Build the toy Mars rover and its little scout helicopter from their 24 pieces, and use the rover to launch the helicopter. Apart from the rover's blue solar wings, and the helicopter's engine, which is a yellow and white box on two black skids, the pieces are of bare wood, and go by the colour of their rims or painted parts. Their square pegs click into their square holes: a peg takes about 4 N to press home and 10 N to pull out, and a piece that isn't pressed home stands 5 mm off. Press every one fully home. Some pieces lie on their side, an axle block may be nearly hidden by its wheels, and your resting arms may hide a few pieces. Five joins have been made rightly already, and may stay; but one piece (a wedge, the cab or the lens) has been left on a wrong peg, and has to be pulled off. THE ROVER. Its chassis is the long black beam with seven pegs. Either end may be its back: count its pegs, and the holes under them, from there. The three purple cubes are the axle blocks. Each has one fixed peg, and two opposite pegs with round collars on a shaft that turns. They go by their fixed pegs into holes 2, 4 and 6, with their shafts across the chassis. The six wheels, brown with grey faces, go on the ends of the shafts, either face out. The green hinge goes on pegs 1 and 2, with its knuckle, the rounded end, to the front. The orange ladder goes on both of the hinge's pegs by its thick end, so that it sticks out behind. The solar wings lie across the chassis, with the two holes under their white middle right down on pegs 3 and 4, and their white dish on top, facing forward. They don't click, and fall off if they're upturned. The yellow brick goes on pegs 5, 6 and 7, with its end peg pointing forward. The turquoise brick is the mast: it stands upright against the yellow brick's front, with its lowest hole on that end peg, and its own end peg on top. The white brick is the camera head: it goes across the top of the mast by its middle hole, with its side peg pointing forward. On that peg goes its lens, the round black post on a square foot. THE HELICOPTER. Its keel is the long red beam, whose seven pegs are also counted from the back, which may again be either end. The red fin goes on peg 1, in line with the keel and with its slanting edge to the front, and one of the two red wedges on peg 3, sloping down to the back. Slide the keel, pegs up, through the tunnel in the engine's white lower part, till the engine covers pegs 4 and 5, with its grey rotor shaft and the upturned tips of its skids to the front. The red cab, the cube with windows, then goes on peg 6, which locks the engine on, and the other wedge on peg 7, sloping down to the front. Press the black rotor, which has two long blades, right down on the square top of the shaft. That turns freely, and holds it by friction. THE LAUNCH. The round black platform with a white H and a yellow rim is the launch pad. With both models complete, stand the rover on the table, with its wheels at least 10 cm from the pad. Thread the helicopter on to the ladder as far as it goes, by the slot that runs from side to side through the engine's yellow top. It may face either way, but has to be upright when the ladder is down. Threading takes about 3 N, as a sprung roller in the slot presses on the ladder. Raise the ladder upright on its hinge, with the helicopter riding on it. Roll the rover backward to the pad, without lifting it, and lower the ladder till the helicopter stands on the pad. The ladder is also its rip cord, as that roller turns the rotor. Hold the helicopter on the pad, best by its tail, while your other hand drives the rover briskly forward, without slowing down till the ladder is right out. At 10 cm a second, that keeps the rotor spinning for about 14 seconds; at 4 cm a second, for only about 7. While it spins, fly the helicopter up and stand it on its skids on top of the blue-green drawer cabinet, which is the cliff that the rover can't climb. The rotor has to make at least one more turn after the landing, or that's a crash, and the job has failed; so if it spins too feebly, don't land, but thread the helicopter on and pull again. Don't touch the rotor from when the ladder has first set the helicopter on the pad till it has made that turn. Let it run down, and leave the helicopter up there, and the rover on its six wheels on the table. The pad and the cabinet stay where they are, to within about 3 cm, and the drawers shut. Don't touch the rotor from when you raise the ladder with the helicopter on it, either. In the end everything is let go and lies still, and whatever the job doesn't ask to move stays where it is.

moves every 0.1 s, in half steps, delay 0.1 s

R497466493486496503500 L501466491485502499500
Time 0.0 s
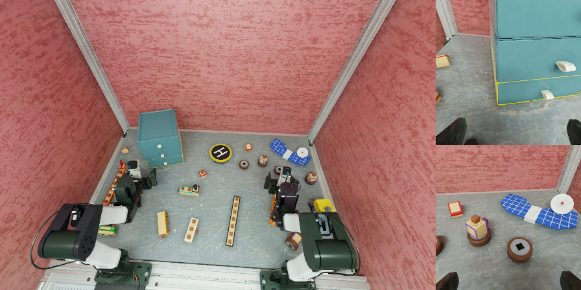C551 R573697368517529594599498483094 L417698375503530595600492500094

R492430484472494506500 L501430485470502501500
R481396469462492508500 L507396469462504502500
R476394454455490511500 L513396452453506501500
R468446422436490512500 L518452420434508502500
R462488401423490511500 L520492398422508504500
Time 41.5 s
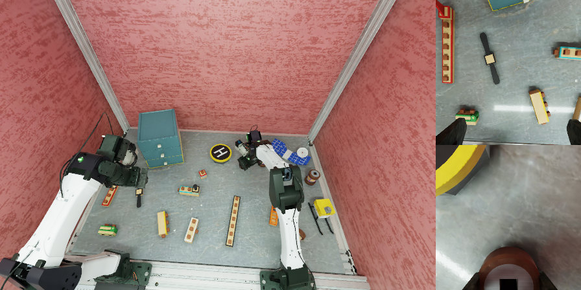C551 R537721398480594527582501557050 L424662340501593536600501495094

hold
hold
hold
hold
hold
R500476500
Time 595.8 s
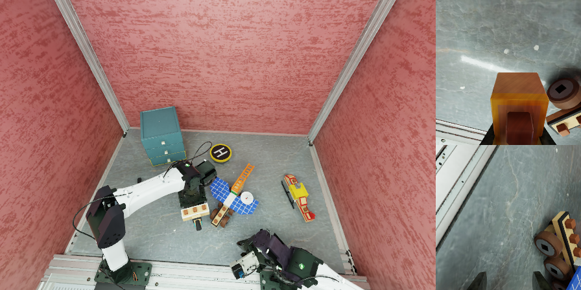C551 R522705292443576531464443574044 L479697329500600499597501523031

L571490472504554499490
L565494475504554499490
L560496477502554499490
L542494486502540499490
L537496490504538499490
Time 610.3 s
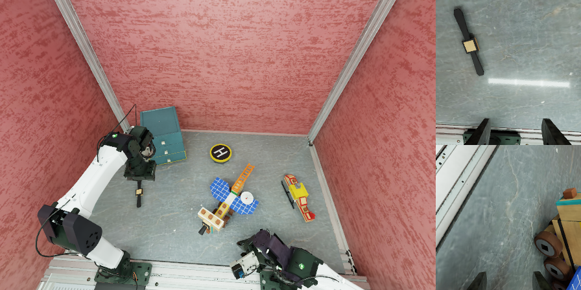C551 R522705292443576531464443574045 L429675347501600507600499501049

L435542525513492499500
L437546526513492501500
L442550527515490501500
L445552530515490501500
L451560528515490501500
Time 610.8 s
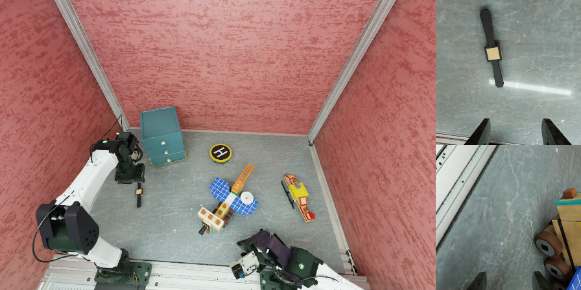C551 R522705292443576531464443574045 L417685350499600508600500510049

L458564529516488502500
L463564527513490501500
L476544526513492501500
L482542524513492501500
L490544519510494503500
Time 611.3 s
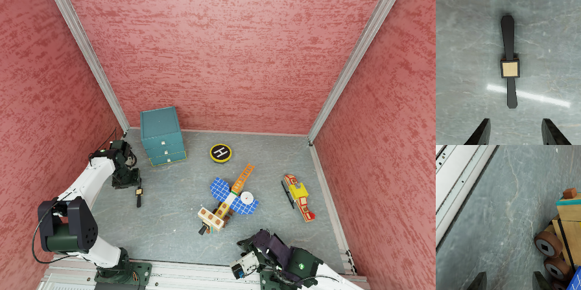C551 R522705292443576531464443574045 L409697353498599513598499518049

L491548510505492502500
L491542510505492502500
L491536510505492502500
L490532508504492500500
L490530506503492501500
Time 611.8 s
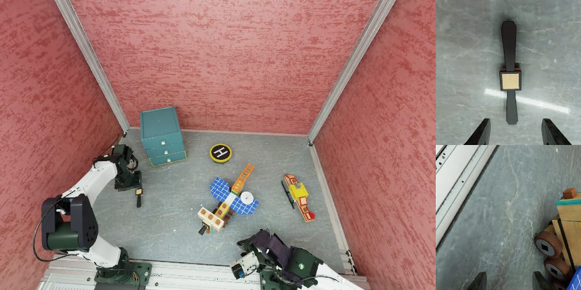C551 R522705292443576531464443574045 L408703354498599516598499519049

L491530504503492501500
L492530501501492502500
L492528501501494502500
L492522501501494502500
L493516498
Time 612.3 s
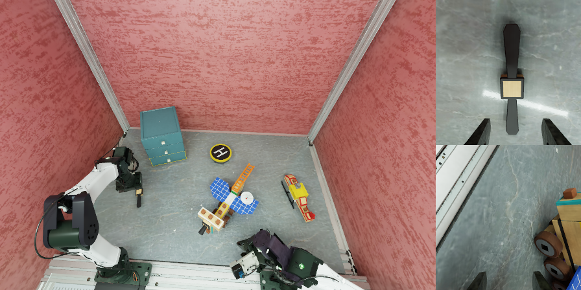C551 R522705292443576531464443574045 L408707355498599517598499522049

L495512498
L494512496
L494512496
L494512496
L494510496
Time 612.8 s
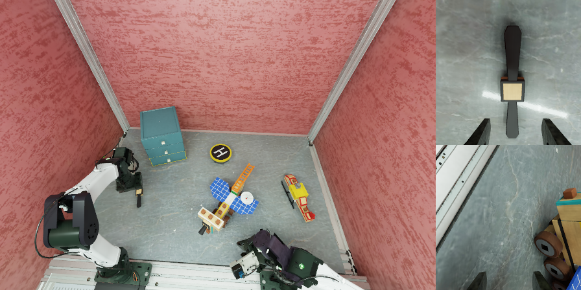C551 R522705292443576531464443574045 L407708355498599517597498523049

L495506498
L497504499
hold
hold
hold
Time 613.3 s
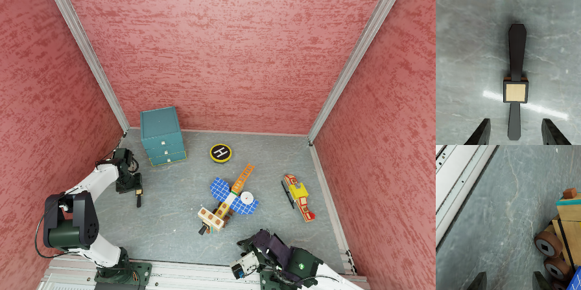C551 R522705292443576531464443574045 L407709355496599517597499524049

hold
L499518503
L498536507500502500500
L497548508
L498544511
L498530516
L498514518507504502500
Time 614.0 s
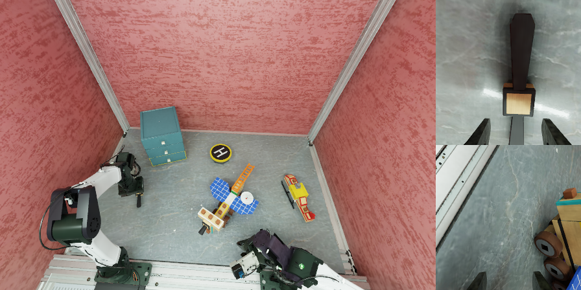C551 R522705292443576531464443574045 L406717355497599514597500524049

L499512513504504500500
L500512511
L499516509
L500518504
L500518504
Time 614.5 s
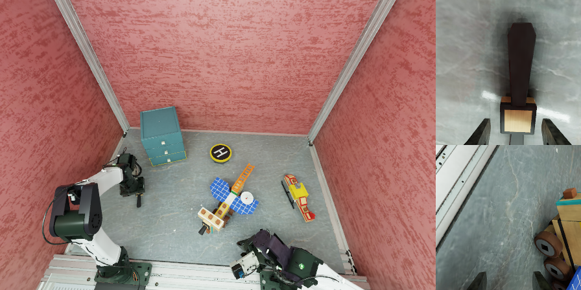C551 R522705292443576531464443574045 L406721356496599516597500524049

L500516504
L500510506
L500504506
L500500504
hold
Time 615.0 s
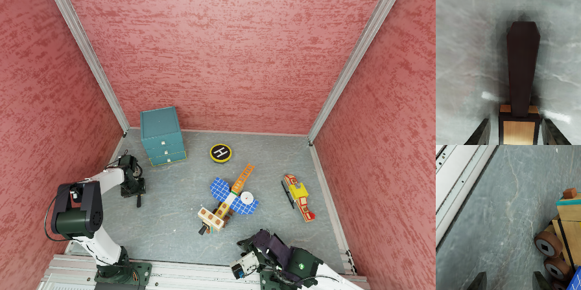C551 R522705292443576531464443574045 L406723357496599516597500524049

hold
L501500502500502500460
L501500502500502500460
L500500500500500500470
L501498502500500500471
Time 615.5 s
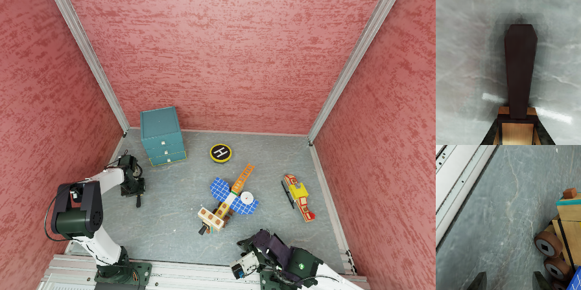C551 R522705292443576531464443574045 L406723357496599516597500523030

L501498502502500499471
hold
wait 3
L502478499
L501454497
L536432493
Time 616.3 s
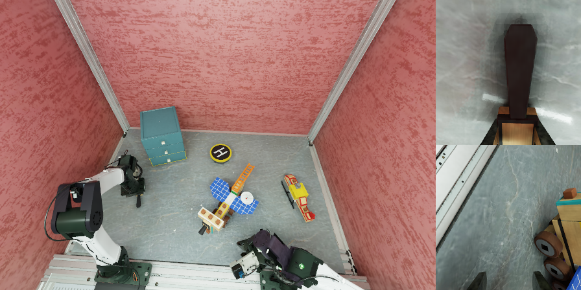C551 R522705292443576531464443574045 L406723356496599516597500523030

L571410494502502499490
L592420494
L598442488
L584464478500494500490
L577472479499490503490
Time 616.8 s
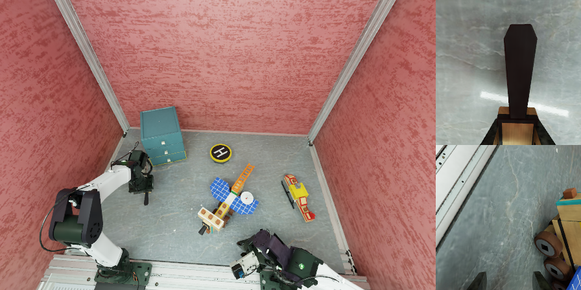C551 R522705292443576531464443574045 L421713355498599516598499518030

L579468487503490501490
L580466490504490500490
L581470494506490500490
L581476492505490502490
L581482492505490502490
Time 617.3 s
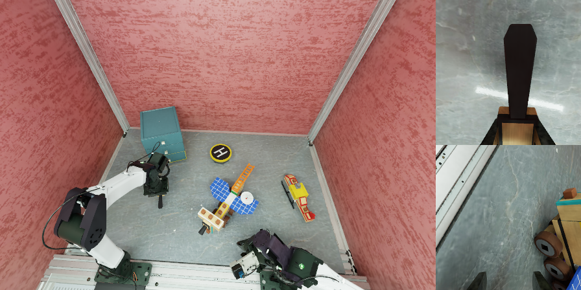C551 R522705292443576531464443574045 L438711351498599515599499517030

L581490492503490501490
L580496490501488502490
L580498490501490502490
L582502490501490504490
L580506490501490504490
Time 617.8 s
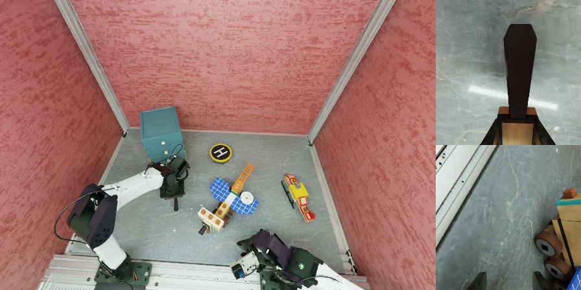C551 R522705292443576531464443574045 L456711348499599515599499517030

L576510492501490504490
L551504498503492503490
L536512499503492503490
L527516503505492502490
L529522504503494503490
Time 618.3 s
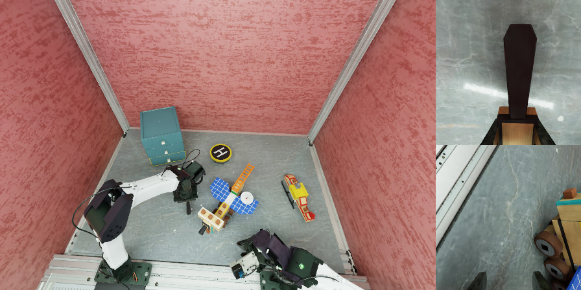C551 R522705292443576531464443574045 L468715345498599514598500519030

L532522505
L528514506504496500490
L521508509506496500490
L515506511506498500490
L511510511506498500490
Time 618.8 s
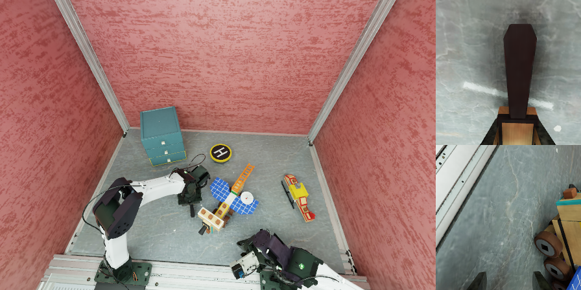C551 R522705292443576531464443574045 L471720345497599514598500520030

L507516506
L503518503
L499520498
L497516497
L497510497
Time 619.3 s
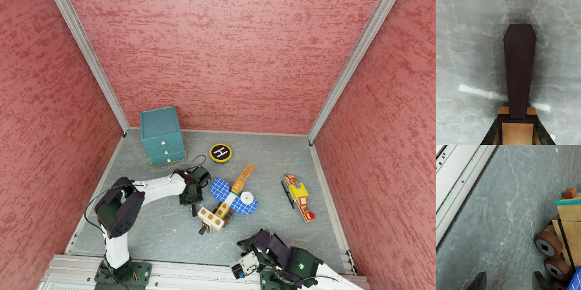C551 R522705292443576531464443574045 L472722346499599516598498520030

L497506499
L497504497500498506490
L497506497500498506490
L497506497500498506490
L499502496
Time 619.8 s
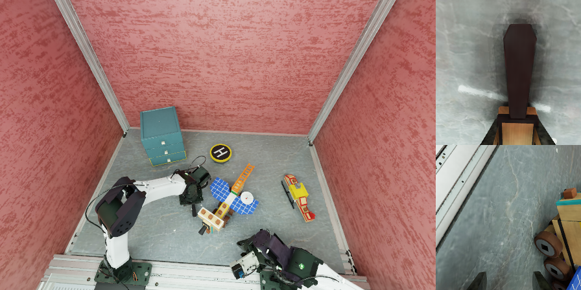C551 R522705292443576531464443574045 L472723346498599516598499520030

hold
hold
hold
L500500500500500500515
L500498500500500500515
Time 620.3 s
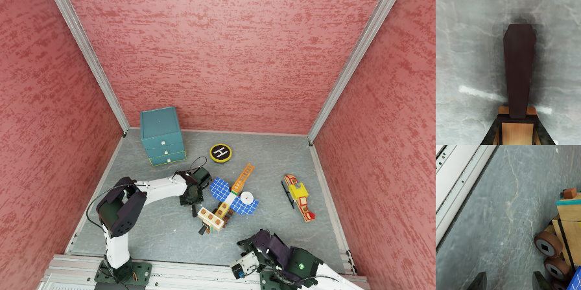C551 R522705292443576531464443574045 L472723346497599517598500521031

L500498500500500500514
hold
hold
L503498503
L503498503
L503498503
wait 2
R504470500496510500505 L502486499
R509440501494520500505 L501474497
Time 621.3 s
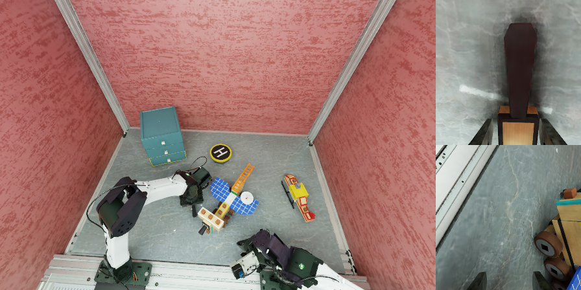C551 R523705291443576531464443574047 L472723346496599517598500521044

R513412501490528502500 L501462497
R514430503492524501500 L499466496
R517440506486530497500 L498456494
R520442507483534494500 L497448493
R514430509481534496500 L500440494
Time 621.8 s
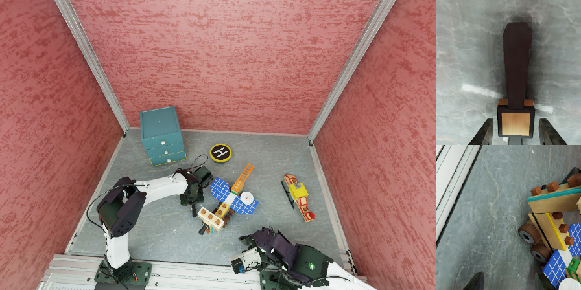C551 R523691292445576535474445580049 L473720345495599515598502521044

R505412519483542500500 L497420493505514492500
R503412525478548500500 L491406488508528488500
R495414536476552499500 L483400479511540485500
R489420543477556501500 L480404469511546483500
R483434550477556501500 L472424455507550484500
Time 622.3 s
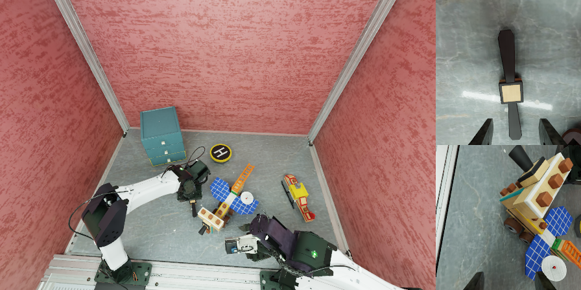C551 R520673297453580537495455589049 L473705344503598522599495509044

R478444554477558501500 L465442447504552488500
R471454558477558502500 L460454441504554488500
R466462561477558502500 L461456438506554487500
R482474541486544503500 L473470453504540488500
R477482545486542503500 L475474452504540488500
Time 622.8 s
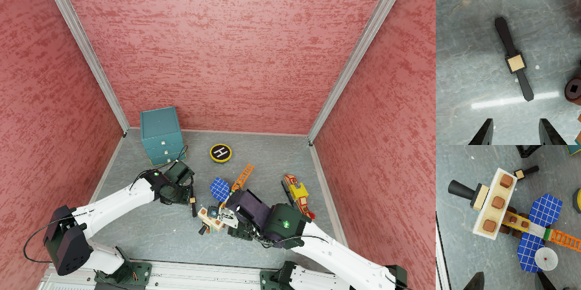C551 R511663308465586538524469592049 L466693335517595524597487480044

R473488551484544502500 L471480447504544488500
R475488546487538501500 L473486453503536490500
R468498551487540501500 L472480451506538487500
R468504549486542501500 L473482446507542484500
R471500546490538502500 L475490452504536488500
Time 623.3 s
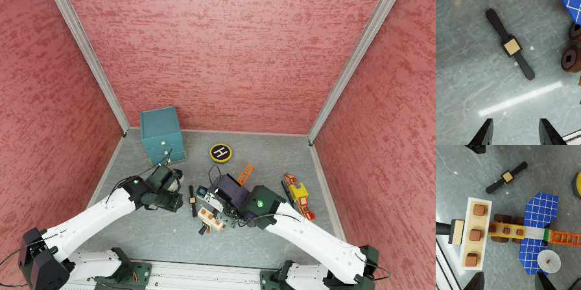C551 R504662316473589537544477587049 L460688328527593524590484460044

R466512552488540502500 L476488449506540487500
R466520552486542501500 L479490446505542485500
R468514551488538502500 L478496449504538488500
R466526550487540501500 L480494448503540486500
R465534548487540501500 L482494449505544485500
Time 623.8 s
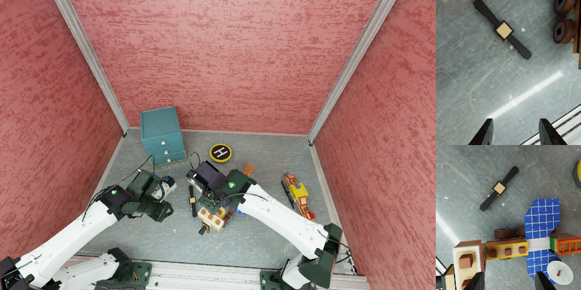C551 R494666325480592534562485577049 L454685320536591522580481443044

R466530545487538501500 L483500451503540486500
R469542546487540501500 L487500449505542485500
R471550546487542501500 L489498450506544483500
R471550541487540501500 L491500454504542483500
R469558542487538501500 L494500457506544483500
